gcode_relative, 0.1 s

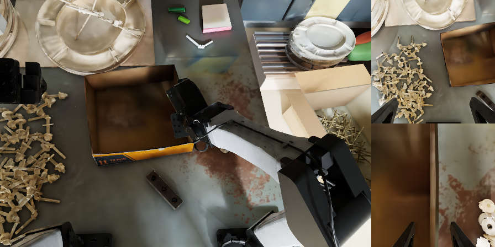R 330 -65 63, 47 3 -88, 18 -98 7, 46. L 274 273 322, 48 1 -88, -1 -100 -2, 95. Camera 12 9 717, 43 -9 -90, -4 -100 9

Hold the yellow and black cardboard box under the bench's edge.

T1 G91 G1 X0.3 Y0.4 Z-0.8 A0.0 B0.0 C0.0 S29.8
